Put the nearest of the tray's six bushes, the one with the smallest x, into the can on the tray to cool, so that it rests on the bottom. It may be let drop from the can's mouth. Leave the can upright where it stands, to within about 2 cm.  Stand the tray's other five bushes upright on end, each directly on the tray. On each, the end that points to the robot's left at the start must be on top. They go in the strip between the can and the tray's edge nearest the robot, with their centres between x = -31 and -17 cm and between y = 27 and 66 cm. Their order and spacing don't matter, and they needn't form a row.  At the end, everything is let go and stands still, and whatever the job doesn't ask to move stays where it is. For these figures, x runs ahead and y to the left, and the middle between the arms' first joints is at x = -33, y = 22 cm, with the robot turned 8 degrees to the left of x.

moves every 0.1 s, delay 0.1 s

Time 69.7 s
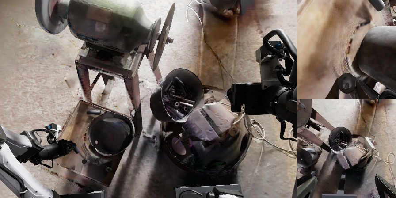C570 R563630300496586551600501506092 L419765282550578536582443510020

L500476472552521521490
L506481472547520523490
L513484472544518524490
L512486480539515525490
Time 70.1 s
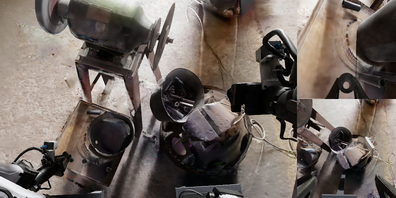C570 R563630300496586551600501506092 L417763272542567561591466476020

L510488487535512525490
L509495494527508520490
L508502499520505515490
L503503503514503509490
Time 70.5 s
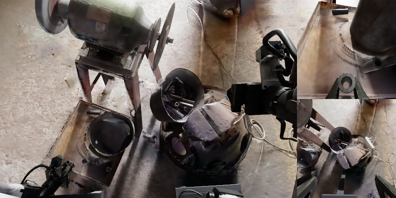C570 R563630300496586551600501506092 L421765266536558573592492462020

L498502505511501505490
L495499506509499503490
L497497506508498501490
L498496505507498500490
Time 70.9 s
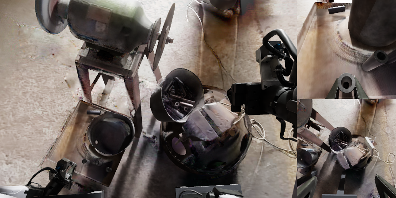C570 R563630300496586551600501506092 L421769267535556575591498459020

L497498504505498500490
L496500503504498501490
L495501502503498501490
L496501501
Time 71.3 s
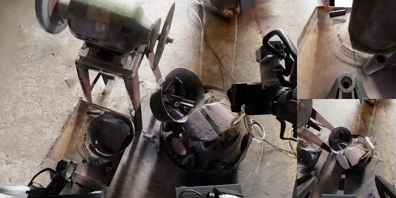C570 R563630300496586551600501506092 L421769268535553578592498460020

L496501500
L496501500
L496501500
L496501500
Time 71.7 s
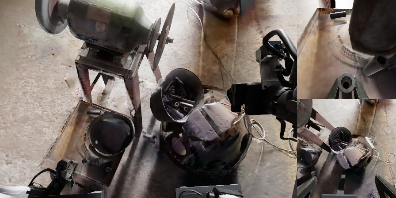C570 R563630300496586551600501506092 L421769268535552578592498461020

L495501499
L495501499
L495501499
L495501499499500502529
L495501499499500502529
L495500500500499502522
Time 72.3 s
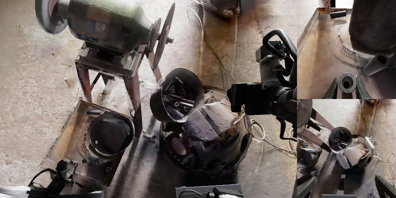C570 R563630300496586551600501506092 L420770268534553577592499460047

L497497501
L498496501
L499495501
L497490497498499500500
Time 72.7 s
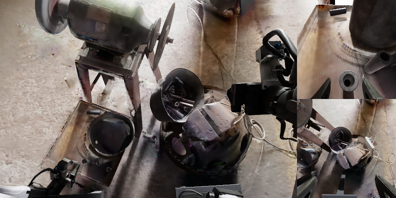C570 R563630300496586551600501506092 L421770268534554577592499460048

L495484493495500501500
L498472498490502496500
L498462506486504492500
L499461518480500485500
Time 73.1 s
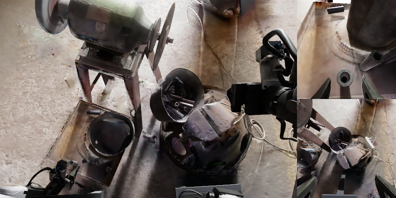C570 R563630300496586551600501506092 L421765267539560570590492457048

L501464526476493478500
L503468530470484473500
L502470532467477471500
L500475536464473472500
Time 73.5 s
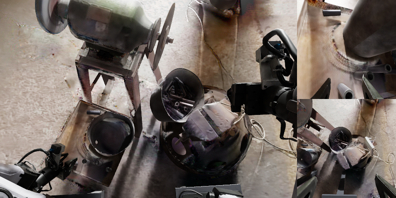C570 R563630300496586551600501506092 L423756276551567553586463464048

L497480540464470474500
L496488545463468480500
L497493547462466484500
L500499546459465487500
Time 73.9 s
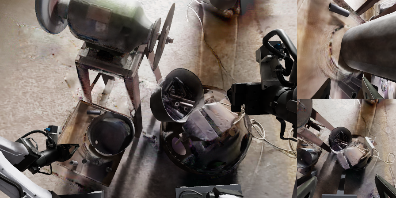C570 R563630300496586551600501506092 L425754288556574538579438503048

L501502546458464489500
L502505548458462491500
L504508547458460492500
L508511542457458493500
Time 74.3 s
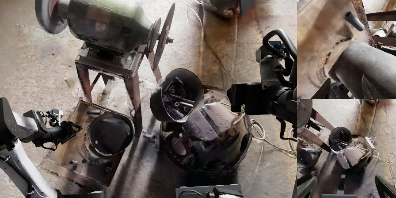C570 R563630300496586551600501506092 L427756305554581522565443551048

L510511539457457495500
L509509541460457498500
L508507542462458500500
L506507536466461501500
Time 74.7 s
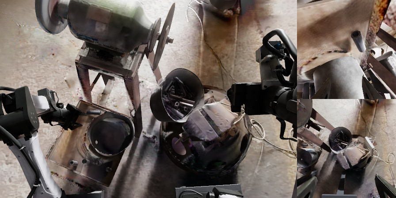C570 R563630300496586551600501506092 L431760318552585505537472589048

L505508532470465502500
L503513521478473502500
L501518513485480502500
L500513503490487501500
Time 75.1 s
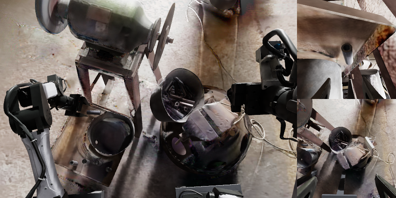C570 R563630300496586551600501506092 L433765327550586498512495599048

L499506499493492500500
L499499500496495500500
L499496502498497500500
L499497501
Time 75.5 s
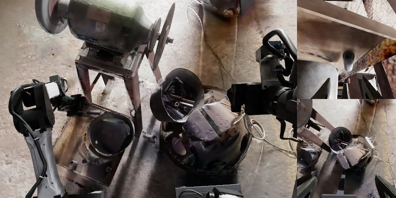C570 R563630300496586551600501506092 L433767327550586497507500600048

L499497500
L499497500
L499498499
L500498499
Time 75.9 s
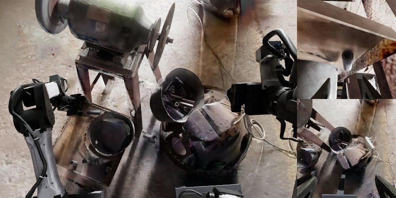C570 R563630300496586551600501506092 L433767327550586497507500600048

L499498499
L499498499
L500498499
L500498499
L499498499
L499498499
L500498499
L499498499
L499498499
L500498499
L500498499
L499498499
L499498499
L499498499
L500498499
L499498499
L499498500
L499498500
L500505501500499500491
L500512503500498500491
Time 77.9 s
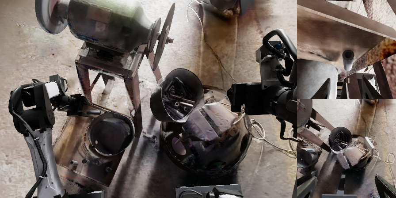C570 R563630300496586551600501506092 L433767327550586496506501600044

L501519502499498500495
L501522500
L501519501
L500515503
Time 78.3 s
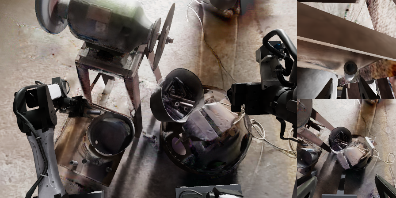C570 R563630300496586551600501506092 L434774326551586495505503600040

L500510505
L499507505
L499503504
L500501503
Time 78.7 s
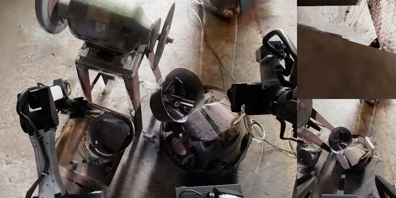C570 R563630300496586551600501506092 L434777326551586495505503600040

L500501503
L500501503
L500501503
L500501502
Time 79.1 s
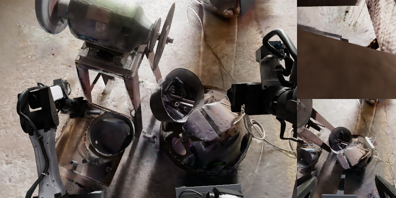C570 R563630300496586551600501506092 L434777327551586495505503600040

hold
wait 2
L500501501501500501461
L500501501501500501461
L501500497499500500481
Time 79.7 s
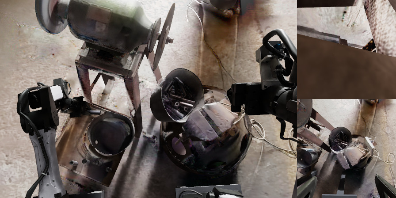C570 R563630300496586551600501506092 L433777328550586497505501600020

L501500497499500500481
L501500497499500500481
L500492497
L500484497
L494472492504505501490
L488459489510510501490
L478454487523520502490
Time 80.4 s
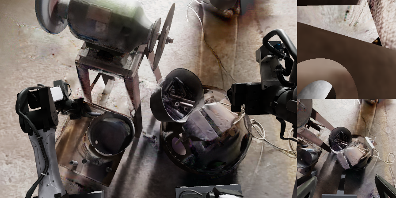C570 R563630300496586551600501506092 L434776323550587494509501600020

L471453487533527502490
L465460482539533503490
L467466474540537504490
L474470470541540505490
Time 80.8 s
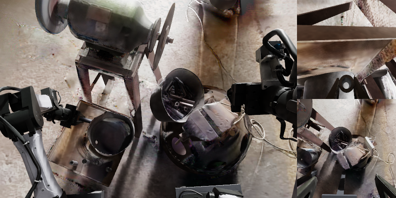C570 R563630300496586551600501506092 L424768314547588510534472590020

L479471469543542507490
L481471470545541510490
L482471471546539511490
L484472469546537513490
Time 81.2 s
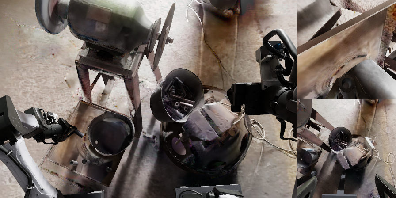C570 R563630300496586551600501506092 L418765300546584527564447556020

L485473469546536515490
L486473469546534519490
L485473472546532523490
L485474475546530527490
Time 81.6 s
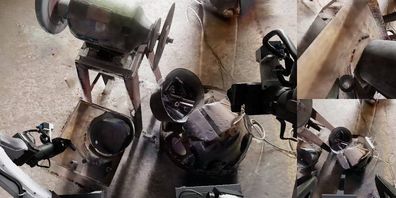C570 R563630300496586551600501506092 L413763287544577546582445514020

L486476476545529530490
L489480478543527530490
L494484478540525529490
L501490482535521524490
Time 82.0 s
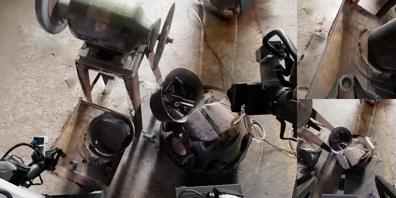C570 R563630300496586551600501506092 L405760278535568564594472478020

L503493487532518521490
L503500494526514515490
L499505499521509512490
L498504503515506509490
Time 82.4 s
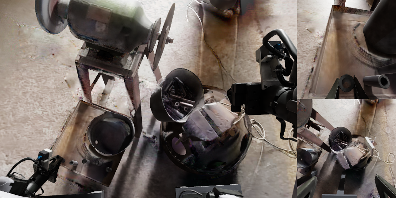C570 R563630300496586551600501506092 L406764273536559572592492461020

L499500504511503505490
L501497504509501502490
L501499503507500501490
L502501502505500500490
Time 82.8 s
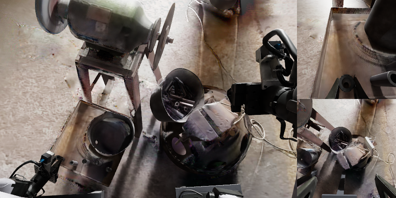C570 R563630300496586551600501506092 L406766274536555576591498459020

L502503501
L501505499
L501506499
L501506498
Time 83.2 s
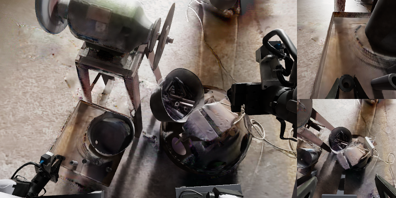C570 R563630300496586551600501506092 L406766274536550579592497460020

L501506497498501502490
L501506497498501502490
L501506497497502502490
L501506497497502502490
L501506497497502502490
L501506497497502502490
L501506497497502502490
L501506497497502502529
L501506497497502502529
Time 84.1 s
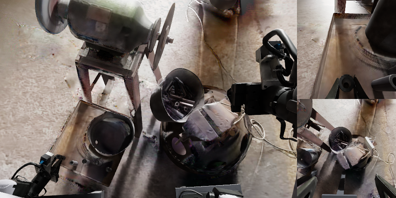C570 R563630300496586551600501506092 L406767274535550579592498460026

L501505497498501502522
L501498499
L502496500
L503496500
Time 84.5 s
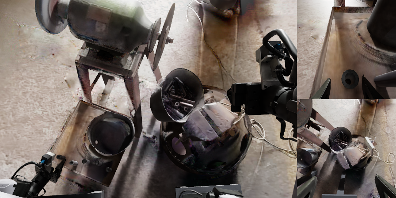C570 R563630300496586551600501506092 L405769274535554577591499459048

L501491495499500501500
L499486491497500502500
L494475484492500505500
L485465479489500508500
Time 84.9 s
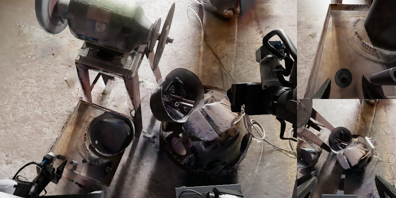C570 R563630300496586551600501506092 L407768271537558573591495458048

L479460482490500510500
L483461485491501510500
L491468489493501507500
L495474492494500505500
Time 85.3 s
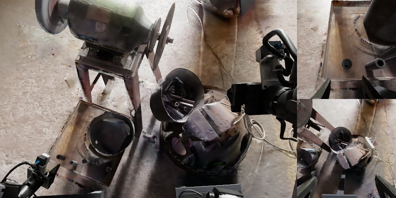C570 R563630300496586551600501506092 L402757266532568566591498458048

L496483495496500503500
L498488497
L498491499
L499491500
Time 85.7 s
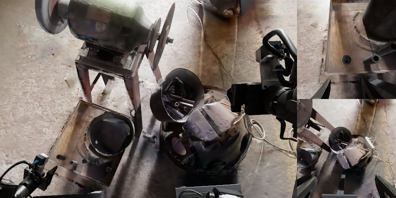C570 R563630300496586551600501506092 L402755265530572562590499457048

L498490501
L498490501
L498490501
L498489501
L498489502
L498489502
L498489502
L498490501502498501500
L497489501502498501500
L497490502
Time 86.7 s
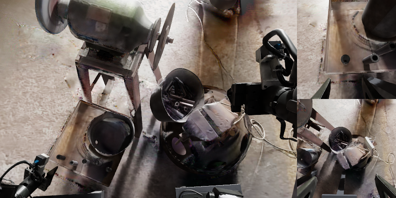C570 R563630300496586551600501506092 L402755264531572562590498457048

L496490502502499502500
L496490502502499502500
L496490502503498502500
L495489502503498502500
L496489502503499501500
L496489503503499501500
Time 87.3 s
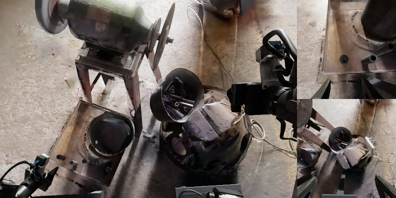C570 R563630300496586551600501506092 L403755264531572561590497457048

L494490503503499502500
L494490503503498502500
L494490503503499502500
L495490503503499502500
L494490503503499502500
L495490503503499502500
L494490503503499502500
L494490503503499502500
L494490503503499502500
L494490503503499502500
L494490503503499502500
L496491503503499501500
L499493502
L502495501
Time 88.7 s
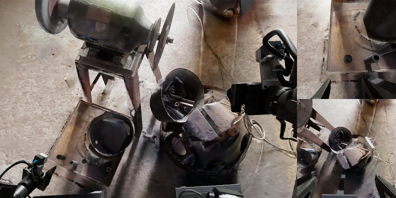C570 R563630300496586551600501506092 L401753265529572562590500457048

L502496500
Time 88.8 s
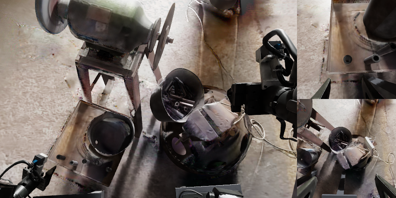C570 R563630300496586551600501506092 L401753265530572562590500457048

done
